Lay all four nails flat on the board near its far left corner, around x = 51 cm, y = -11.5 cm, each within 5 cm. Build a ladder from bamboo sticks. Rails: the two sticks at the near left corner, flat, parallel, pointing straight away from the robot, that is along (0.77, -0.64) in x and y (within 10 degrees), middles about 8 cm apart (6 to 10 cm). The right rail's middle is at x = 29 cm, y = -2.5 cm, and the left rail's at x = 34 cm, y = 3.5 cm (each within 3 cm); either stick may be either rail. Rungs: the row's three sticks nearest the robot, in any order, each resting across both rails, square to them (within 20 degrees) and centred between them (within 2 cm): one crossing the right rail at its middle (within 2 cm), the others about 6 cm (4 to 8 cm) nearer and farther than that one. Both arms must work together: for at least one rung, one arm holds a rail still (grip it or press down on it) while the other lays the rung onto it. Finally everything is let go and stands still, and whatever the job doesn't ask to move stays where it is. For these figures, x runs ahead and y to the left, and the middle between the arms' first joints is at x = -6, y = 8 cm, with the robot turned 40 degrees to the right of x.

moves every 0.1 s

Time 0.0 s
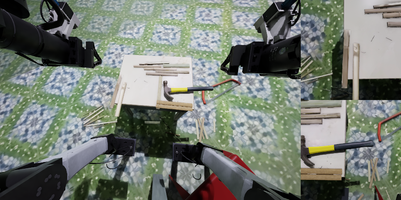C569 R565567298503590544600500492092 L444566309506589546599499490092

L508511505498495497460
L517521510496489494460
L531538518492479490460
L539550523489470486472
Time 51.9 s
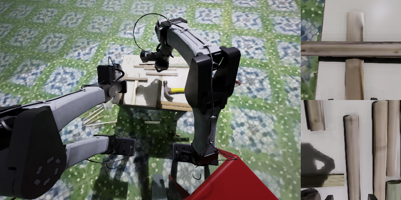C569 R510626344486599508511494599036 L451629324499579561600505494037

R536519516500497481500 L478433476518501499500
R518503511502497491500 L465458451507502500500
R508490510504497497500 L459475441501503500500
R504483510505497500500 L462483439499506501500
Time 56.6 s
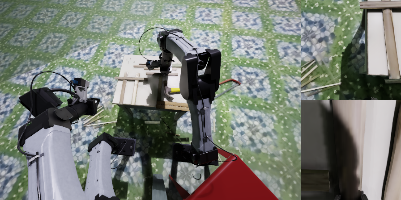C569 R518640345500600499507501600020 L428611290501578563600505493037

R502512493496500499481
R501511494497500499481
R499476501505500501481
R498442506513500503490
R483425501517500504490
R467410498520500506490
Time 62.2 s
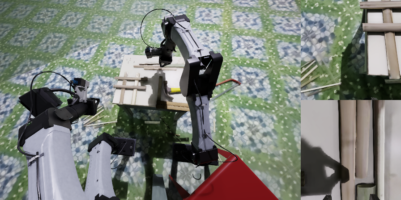C569 R512629356478597508504493600039 L428611290501578563600505493037

R500498501
hold
hold
R502502500
R501501500
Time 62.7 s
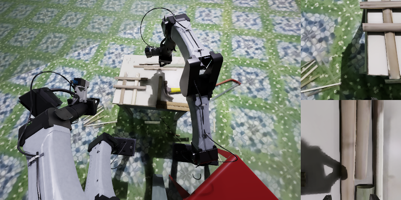C569 R511628356477597508503492600039 L428611290501578563600505493037

R501502501
R502502500
R501502500
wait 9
R502513498497501499500
R502524496495501498500
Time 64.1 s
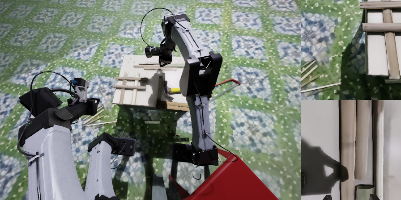C569 R511629356477597507503493600039 L428611290501578563600505493037

R503530494493501498500
R503531493493500498500
R502523494495500498500
R502517496496500498500
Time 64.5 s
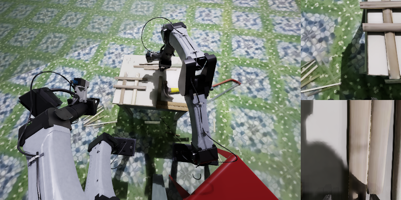C569 R512638354479598500503500600039 L428611290501578563600505493037

R501512498
R501511500
R501511499498500499500
R501513498
R501512499
R501512499
R501512499
R501512499
R501512499
R501512499
R501512499
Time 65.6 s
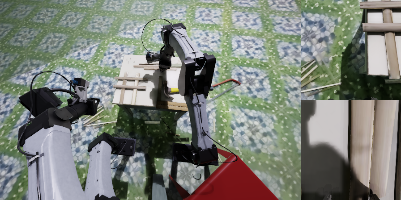C569 R512638354479598500503501600039 L428611290501578563600505493037

R501512499
R501510496
R500508494
R500508489499500499500
R500507486
R500507486
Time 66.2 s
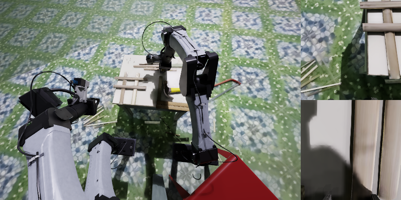C569 R512640352479598500503501600039 L428611290501578563600505493037

R499504489
R500500500
R500500500500500500500
R499500504
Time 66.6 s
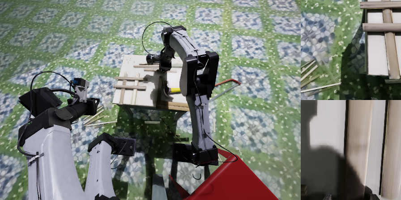C569 R512640352479598499503501600039 L428611290501578563600505493037

R499500503
R499500502
R499503501500500500487
R500506501499500499487
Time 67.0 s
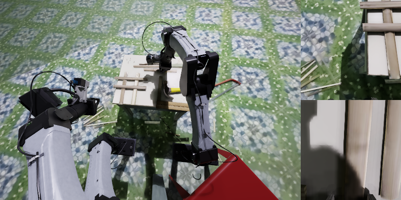C569 R512640352479598500503501600030 L428611290501578563600505493037

R500509500499500499493
R500510499498500499473
R500512497497500498473
R500511497498500498482
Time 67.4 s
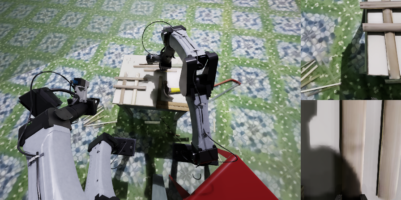C569 R512640352479598500503501600019 L428611290501578563600505493037

R500510497498500499482
R501510496498500499482
R500510496
R500510496
R500510496
R500510496
R500510496
R501510496
R500510496
R499477501505500500490
R498443506513500502490
R489421500518500503490
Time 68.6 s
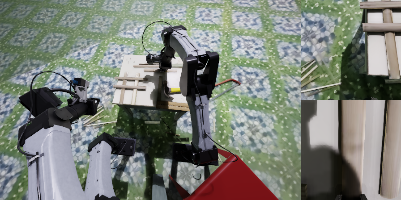C569 R513638352478598501503500600018 L428611290501578563600505493037

R479399496523501505490
R460415477518502505490
R441446457511501504490
R431482442502502502490
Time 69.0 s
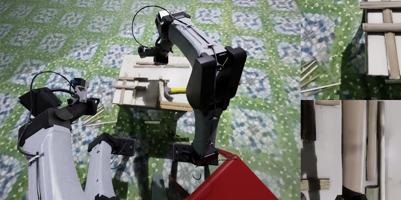C569 R500618345474595516503484599018 L428611290501578563600505493037

R432500438497503501490
R438500441497506501490
R441493444500507503490
R441487447501507504490
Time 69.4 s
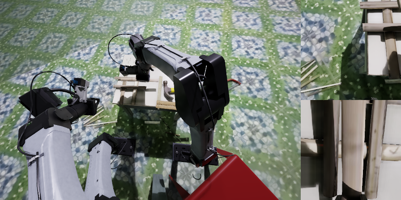C569 R479626324475596508502492600018 L428611290501578563600505493037

R442487448501507504490
R454498457499507501490
R466509464498507499490
R483517479497507497490
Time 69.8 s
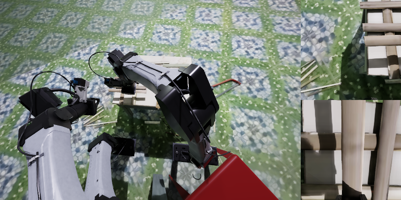C569 R464628310474596505503495600018 L428611290501578563600505493037

R495528488496506494490
R501528493496504494490
R501522495498503495490
R499507497
